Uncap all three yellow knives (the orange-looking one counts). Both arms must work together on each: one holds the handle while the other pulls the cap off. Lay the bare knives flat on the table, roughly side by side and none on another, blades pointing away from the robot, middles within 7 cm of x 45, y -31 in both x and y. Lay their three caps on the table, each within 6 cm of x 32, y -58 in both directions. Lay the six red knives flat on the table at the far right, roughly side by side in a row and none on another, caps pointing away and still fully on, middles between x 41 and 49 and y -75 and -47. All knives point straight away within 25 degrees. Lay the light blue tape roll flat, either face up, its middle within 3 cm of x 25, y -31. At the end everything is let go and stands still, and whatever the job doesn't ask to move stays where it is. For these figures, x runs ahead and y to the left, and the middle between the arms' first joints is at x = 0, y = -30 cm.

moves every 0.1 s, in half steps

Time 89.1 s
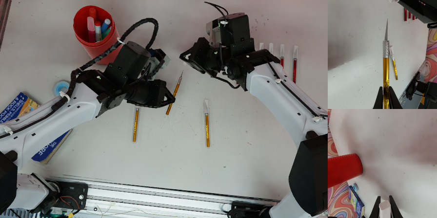C579 R512667320436570532566571476011 L505666287571570496568430480007

R514486533512506497490 L492520469485504506493
R510498515505504495490 L495516478489504505493
R511504509503504496490 L496514482491502505493
R511504509 L496512484492502503493
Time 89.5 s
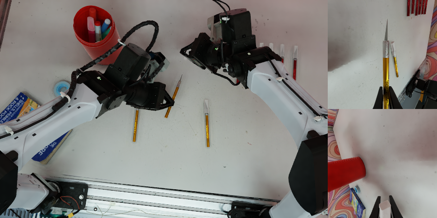C579 R512665322437569535566572477011 L504667286571571493568430481007

R511504509 L498512486492502503493
R511504509 L498512486492502503493
R511504507 L498510486492502503493
R509504507 L498510486492502503493
R509504505 L499510488492502503493
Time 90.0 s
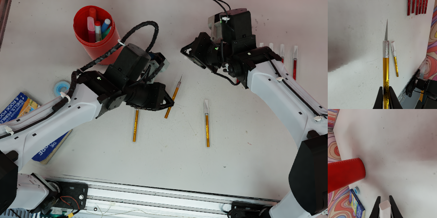C579 R512665322438569536566571477011 L504667285571571493568430481007

R506504503 L499510488492502503493
R506504503 L499510488492502503493
R506504503 L499510488492502503493
R506504503 L499510488494502503493
R506504503 L499510490494502503493
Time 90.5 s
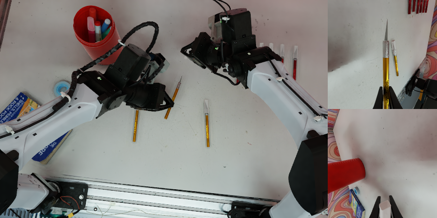C579 R513665322438569536566571477011 L504667285570571492569430482007

R506504503 L499508492
R506502503 L499508492
R506502501 L499506494
R504502501 L499506494
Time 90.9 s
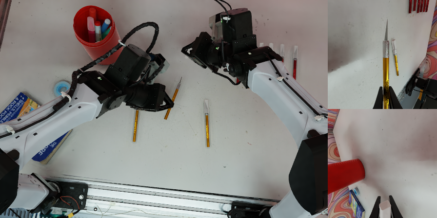C579 R513666323438570536566571477011 L504668284570571491569430482007

L499506494
L499506494
L499506494
L499506494
L500504496
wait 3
R522504483497496494490 L505502509503498508493
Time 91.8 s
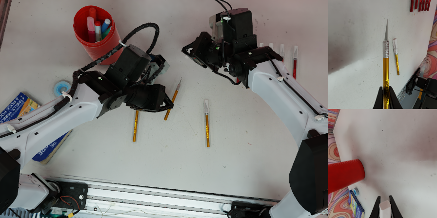C579 R513666323438570537567571477011 L504668284570571490569430482007

R545506470494494487490 L509502521506496515493
R582508446487490475490 L516500544513490527493
R609504422482488468490 L518492566521486536493
R627494402481484460490 L518492578523484541493
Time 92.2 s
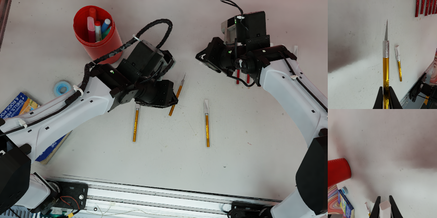C579 R526669318446578531575562475011 L508668289562579495576439480007

R636486391481480458490 L510498579524480547493
R637490384478478454490 L501508576522478552493
R638500378476476455490 L497514573521478554493
R638506374474476453490 L495518575523476556493
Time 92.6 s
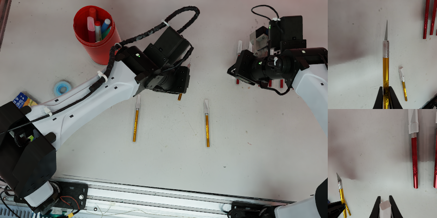C579 R549669306462590521588542477011 L513669300544589507588458479007

R637504372472476453490 L493520575523476556493
R634506379474476453490 L486532564523476556493
R629508383474476455490 L481542557523476556493
R604532399475478459490 L473546540522476552493
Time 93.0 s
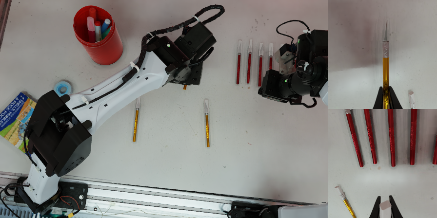C579 R571672293482598510596519481011 L516675308522596518597482482007

R580552414477480462490 L472544532522478546493
R547560438480482470490 L473530525518482534493
R529556460487486475490 L477514525517484524493
R516544482492490483490 L481506525514488514493
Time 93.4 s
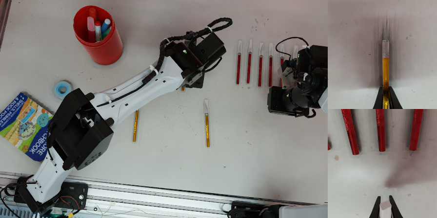C579 R579681285496600501599504487011 L515682310506597523599497485007

R508538485493494489490 L485504522513490508493
R500522486493496495490 L488500520511490507493
R496510484496498497490 L488500518509492507493
R494506483 L488502516509492507493
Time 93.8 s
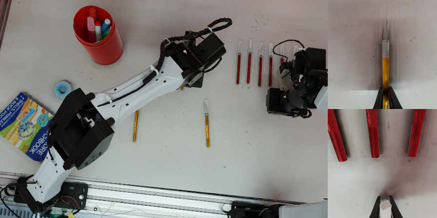C579 R580684285499600500599502488011 L514683310505597525599499486007

R494506481494498499490 L490500515507492505493
R494506481494498499490 L490500515507492505493
R494506481494498499490 L490500513507492505493
R494506481494498499490 L492498515509492505493
R494506481494498499490 L492498515509492505493
R494506481494500499490 L492498515509492505493
R494506481494500499490 L490498515507492505493
R494506481494500499490 L490498515507494505493
R494506481494500499490 L494498513506494503493
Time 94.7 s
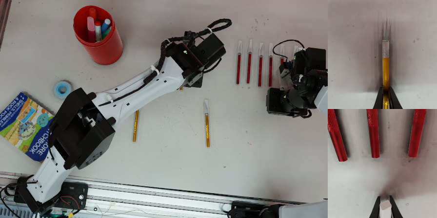C579 R580684285499600500599501489011 L514683311503597525599500487007

R494506481494500499490 L496494513506494503493
R494506481494500499490 L496494513506494503493
R494506481494500499490 L496494513506496501493
R494506481494500499490 L496494513506496501493
R494506481494500499490 L496494513506496501493
R494506481494500499490 L495494511506496503493
R494506481494500499490 L495496511506496503493
R494506481494500499490 L495494511506496503493
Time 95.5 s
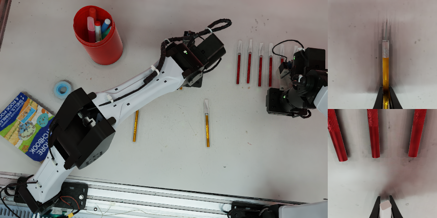C579 R580684285499600500599501489011 L513683311503597526599500488007

R494506481494500501490 L495494511504496501493
R494506481494500501490 L495494511504496501493
R494506481494500501490 L495494511504496501493
R494506481494500501490 L495494511504496501493
R494506481494500501490 L497494510504496501493
R494506481494500501515 L497494510506496501515
R494506481494500501515 L497494510506496501515
R494506481494500501513 L497494510506496501512
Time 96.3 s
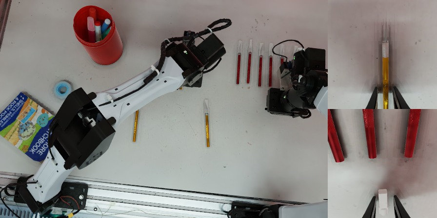C579 R581684285501600501599499489025 L513683311502596526599501488020

R488506481494500503500 L497496508
R488506483494500503500 L497496508
R488506483492500503500 L497496508
R488490483492500503500 L497476506
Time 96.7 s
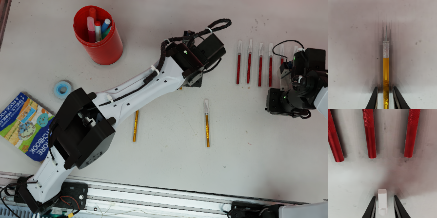C579 R581684285501600501599499489025 L513683311502596526599501488021

R488474483492500503500 L497458506
R488450483492500503500 L482434488
R490428487494500503500 L466418470506496499500
R493416495 L435420433506496497500
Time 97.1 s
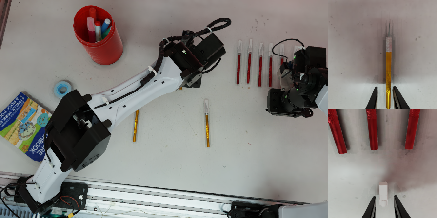C579 R581680284501600498599499490025 L510680308501597526599502489021

R493414495 L418418409507496495500
R493436489 L413432400511496491500
R492456487 L420450405514496486500
R492470487 L425474412514494486500
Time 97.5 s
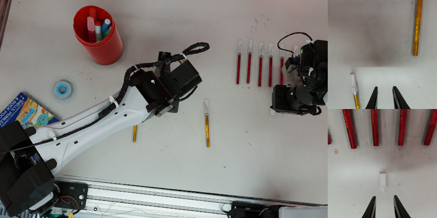C579 R581674284501600498599499490025 L494673289502597525599502488021

R493472491 L428490418514494486500
R491472495 L439502433514492486500
R494472497 L449512442515492488500
R494474501 L465514460513492488500
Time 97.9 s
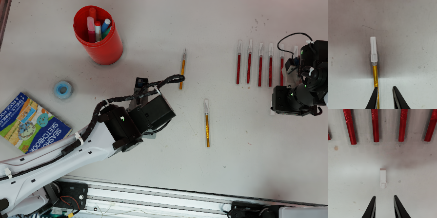C579 R580674283501600497599499490025 L482676274503596527599500489021

R494478501 L475514473513494488500
R494480501 L489502493511494489500
R494480501 L499492504511494491500
R494480501 L505484511511496493500
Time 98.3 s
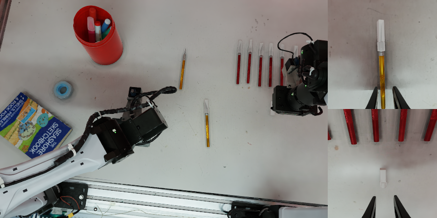C579 R580674283501600497599499490025 L480679271505596528599497490021

R494480501 L503484510509496495500
R494480501 L499486508507496495500
R494480501 L497486506508496497500
R494482501 L497486506508496497500
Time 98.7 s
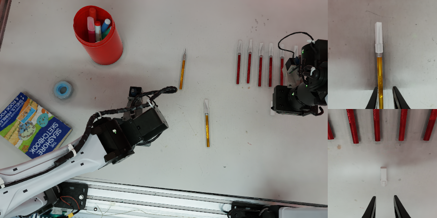C579 R580672283500600498599499490025 L480679272506595529599497490021

R496488500 L497486506508498497500
R498496500 L497486506506498497500
L497486506506498497500
L497486504506498497500
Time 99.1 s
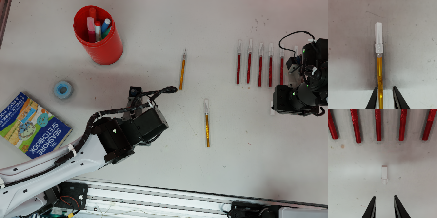C579 R580671283500600498599500490025 L480679272506595530599497490021

L497486504506498497500
L497486504506498497500
L497486504506498497500
L497486504506498497500
L495488505506498497500
L494494503
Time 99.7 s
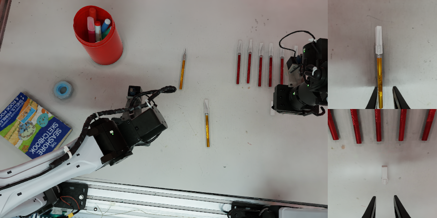C579 R580671283500600498599500489025 L480677272508595531599495491021

L496500502
hold
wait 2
L496508500500498502500
L496514499499498504500
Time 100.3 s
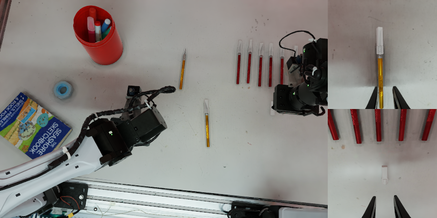C579 R580671283500600498599500489025 L480677272507594532599495491021

L494516499497500506500
L494522497495500509500
L494526497495500509500
L494526497495500509500
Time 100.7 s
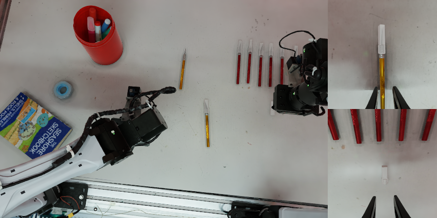C579 R580671283500600498599500489025 L479679272505595531600497491021

L492526497495500509500
L491526495495500511500
L491528495493500511500
L491528495493500511500
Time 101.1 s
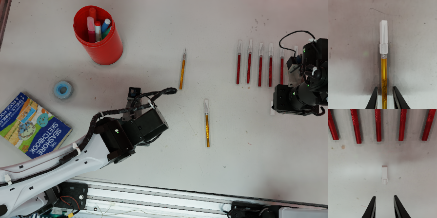C579 R580671283500600498599500489025 L479681272502595530600500491021

L491526495493500509500
L493524495495500509500
L493524495495500509500
L491526495493500509500
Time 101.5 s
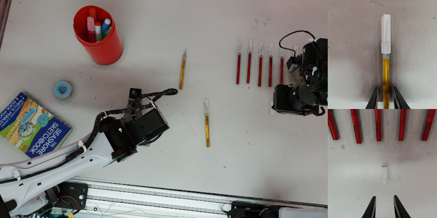C579 R580671283500600498599500489025 L478683271500596528600502491021

L491526495493500509500
L500500500500500500500
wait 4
R483496506501502508500 L498500500
R465492512504504514500 L498498500
R436486524505508524500 L498498500500500500479
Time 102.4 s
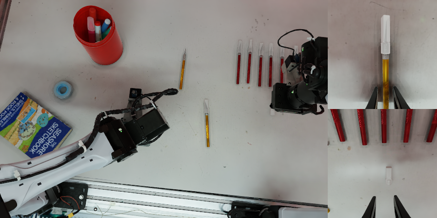C579 R577670285497600499599503489025 L478683271500596528600502491014

R415480531506512532500 L498498500500500500479
R394476539509514539507 L502478502500500500493
R382474543510518545507 L504460503500500500494
R376472543510520549507 L522442517496504484494
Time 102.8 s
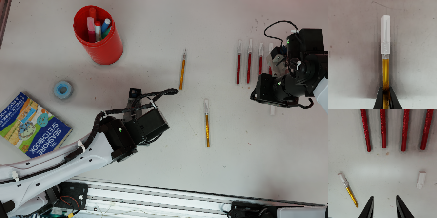C579 R561667290479598504597521485032 L478681271500596528600502491007

R373470552510520551500 L545432535494510468494
R374468556513522553505 L564438547488516451494
R372466560513522553500 L577450553485524439494
R371464562513522553505 L593456551484530431494
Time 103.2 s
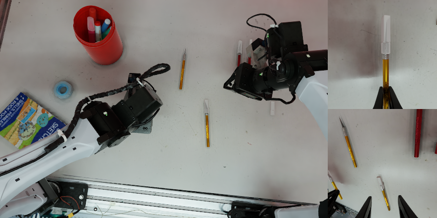C579 R542663296458590510587543478038 L484674279520595523598482490007

R371462564515522555500 L607452553487534425494
R379464565515520553505 L618446556488536421494
R389468564516518548500 L620448558488536419494
R408490552511514537500 L607450549489534427494
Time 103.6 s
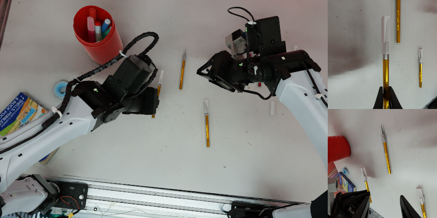C579 R524659304440578518573563474043 L495670288551585512586451485007

R423508544507510525500 L598450542494532432494
R438526534506508515500 L574454525498526450494
R447536531505506509500 L554460514502520464494
R457536527507504507500 L537466508503514475494
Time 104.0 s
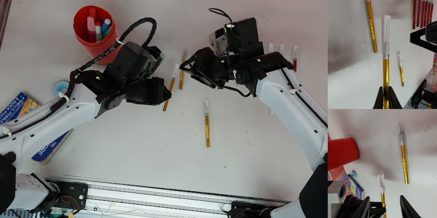C579 R513663307435574520568568472043 L503667291567574505573435481007

R465534526507504505500 L527472509504512481494
R481522523508504503500 L523478509504510485494
R492510517508504501500 L521478509504508487494
R500504514508504501500 L520480512504508487494
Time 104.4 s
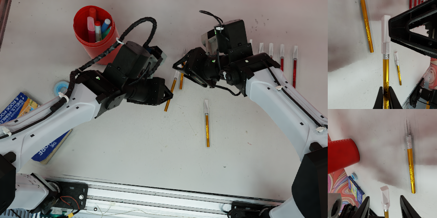C579 R509666309434572520567569471043 L503667291568573504572433480007

R503504512508502501500 L520480512505508489494
R503504510506502499500 L520480512505508489494
R503506508506502499500 L520480512505508489494
R503506508 L517484510505506489494
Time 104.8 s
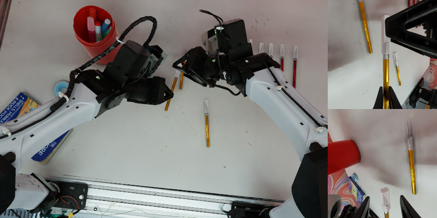C579 R509666309434572521566569472043 L504666291569572504571433480007

R503506508 L517484508503506490494
R503506508 L515486508503506490494
R503506508 L513488508503506492494
R503506508 L513488508503506492494
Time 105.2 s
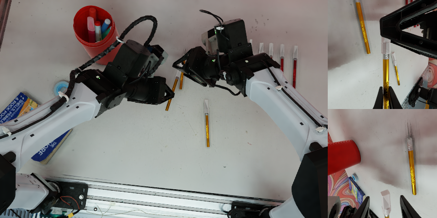C579 R509666310434572522566569472043 L504666291570571503570432479007

R503506506 L511490509503504494494
R502504504 L511490509503504494494
L511490509503504494494
L511490509503504494494
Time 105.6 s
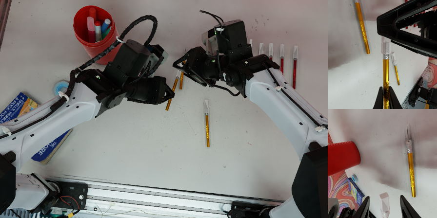C579 R509667310434572523566570473043 L504666291570571503570432479007

L511490509503504494494
L511490509503504494494
L509492507503504494494
L507494505
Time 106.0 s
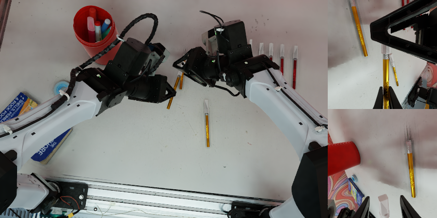C579 R509667310434572523566570473043 L505665292571570503569431477007

L504496501
hold
hold
hold
R502498500500500500460
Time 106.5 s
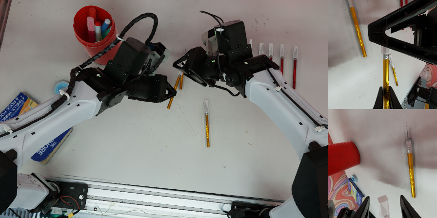C579 R509667310434572523566570473033 L506664292572569503568431477007

R502500500500500500460
R502500500500500500478
R502500500500500500489
R502498500498502500489
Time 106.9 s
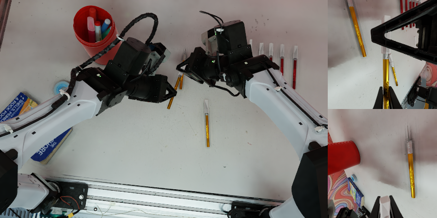C579 R509667310434572523567570474012 L506664292572569503568430477007

R502498500498502500489
R505496507500504500490 L499502494498500500494
R508494513504506500490 L499506488494502501494
R511492523508508499490 L495510478490504503494
R512488531512508499490 L494516468486506504494
R515484540514510498490 L493520461482506504494
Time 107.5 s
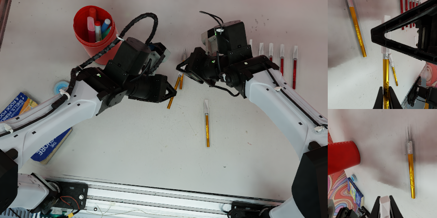C579 R509667310434572523567570475012 L506665292572569503568430477007

R520482550518514496490 L490524453479508507494
R524480562520514496490 L489528447475508507494
R529478571522516495490 L487530439473510509494
R532476581524516495490 L487530439473510509494
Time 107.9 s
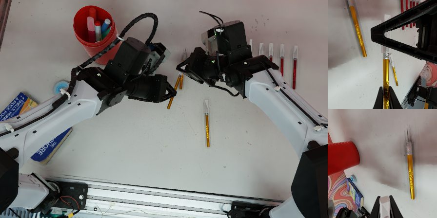C579 R510668311435572524567569474012 L506665292572569502568430477007

R535472588526516495490 L486528437473510507494
R533470585526516497490 L488526439473510507494
R515472553518508500490 L490524453481506506494
R501482526510502501490 L488522465485504508494
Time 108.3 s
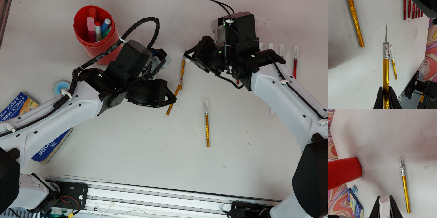C579 R515666320439571535567570475012 L506666288572570495567429479007

R498486516506500501490 L488522471487502508494
R498486516 L488522471487502508494
R498486516 L489522473489502507494
R496486517 L489522475489502507494
R496486515 L489522475489502507494
R496486515 L489520475489502507494
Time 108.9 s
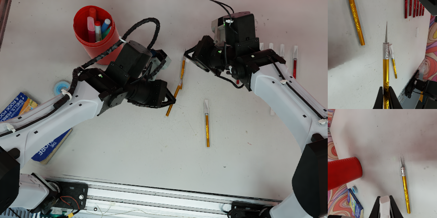C579 R515666320439571535567570475012 L505666287571570494568429480007

R498486516 L491520475491502507494
R498486516 L491518477491502507494
R498486516 L491518477491502507494
R496484515 L491518477491502505494
R496486515 L491518477491502505494
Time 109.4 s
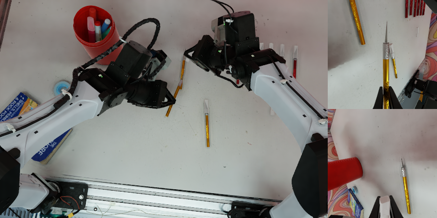C579 R515666321439571535567570476012 L505666287571570493568429480007

R497486512 L491518477491502505494
R497490510 L491518477491500507494
R497490510 L491518477491500507494
R497490510 L489518479493500507494
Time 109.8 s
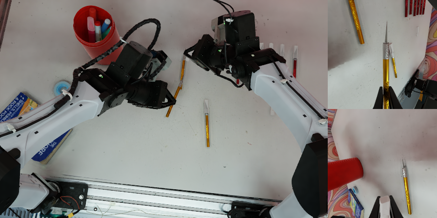C579 R515666321439571535567570476012 L505666286571570493568429480007

R499490510 L490518481493500507494
R499490510 L490518481493500507494
R497490508 L490518483493500505494
R497490508 L490518483493500505494
R497492508 L490518483493500507494
R499492510 L490516483493500505494
R499490510 L490516483493500505494
R521492493501498492490 L490518497496496515494
R544496479496494484490 L492518513501494524494
R582500448490490471490 L492516537507490537494
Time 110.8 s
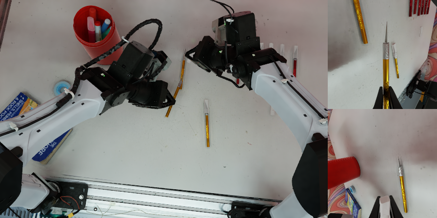C579 R517667319441574533570567476012 L505667287568573493571432481007

R618496425485486462490 L495512559516486546494
R642488406484482454490 L490512568519484554494
R650490389482478450490 L482520567519482558494
R650502377475476447490 L474530566518480562494
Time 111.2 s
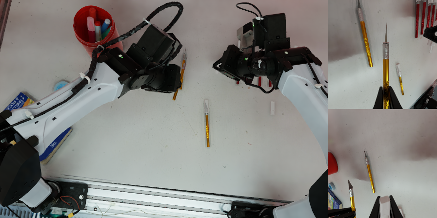C579 R538667310456586526583550476012 L509666300553585506584449479007

R651512369471474445490 L470536564518478566494
R649516369469474445490 L467546560518478566494
R647518369469474445490 L465552557518478566494
R623534386474474451490 L460564539516478565494
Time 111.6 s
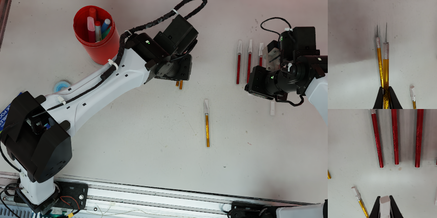C579 R561670295478597511595524479012 L511671311529594519595474481007

R601552403476476455490 L457570527518476562494
R566562429479478462490 L457560511514480551494
R545562456484482468490 L462544505511484539494
R528548480491488479490 L466526506509486525494
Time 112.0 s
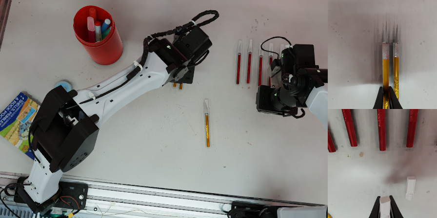C579 R571680285495600501599505487012 L509681312509596525599494485007

R519544488494494487490 L473518509508488517494
R508528487495496493490 L476512505506490513494
R504514487495498495490 L480512502503492512494
R501506488496498497490 L480514500503494512494
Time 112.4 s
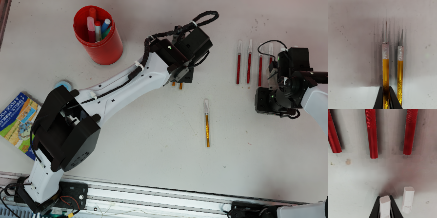C579 R572683286499600502599501488012 L508681313507596527599496487007

R500504484494498497490 L480514500501494512494
R498504482492498499490 L482512498501494512494
R498504480492498499490 L482512498501494510494
R498504480492498499490 L482510498501494510494
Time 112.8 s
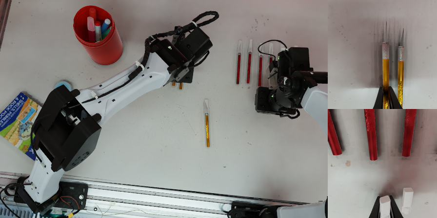C579 R573684286499600502599501488012 L508682314507596527599497487007

R498504480492498499490 L482510498501494510494
R498504480492498499490 L482510498501494510494
R498504480492498499490 L482510498501494510494
R498504480492498499490 L482510498501494510494
R498504482492498499490 L482510498501494510494
R500502486 L482510498501494510494
R501502492 L485508496501496508494
